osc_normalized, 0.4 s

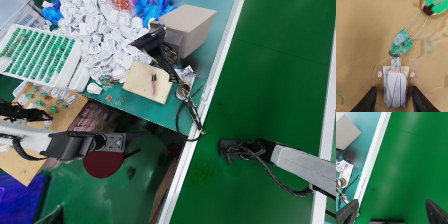R 276 -350 306, 44 3 -90, 0 -100 -3, 94. L 91 777 -122, -20 -5 -98, -13 99 -2, 50. Camera 74 4 442, 17 3 -99, 5 -100 -2

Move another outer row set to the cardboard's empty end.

[0.000, 0.000, 0.000, 0.000, 0.000, 0.000, -1.00, 0.000, 0.004, 0.002, 0.000, 0.000, 0.000, -0.09]
